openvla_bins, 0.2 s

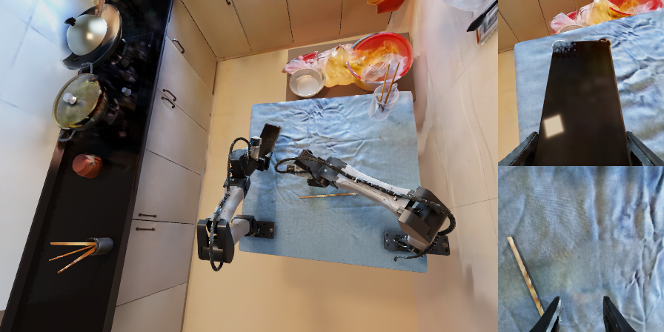R 259 28 939, 9 3 100, 13 -99 2, 41. L 58 -66 1044, 49 -57 65, 87 33 -37, 81. Camera 1060, -29 -26 -92

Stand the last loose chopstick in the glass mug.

122 145 134 113 141 118 114 128 128 128 128 128 128 109
